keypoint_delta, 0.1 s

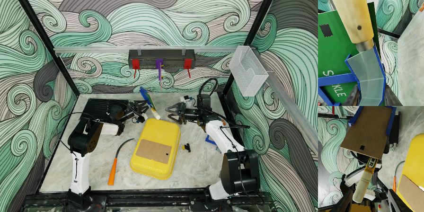R 51 644 491, -93 24 28, 25 97 -1, 51. L -75 717 613, 86 -15 48, 25 95 -16, 35. Camera 908, 0 77 64, 100 0 0

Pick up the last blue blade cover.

R523502486514527540548521562 L511486478460434545468505535
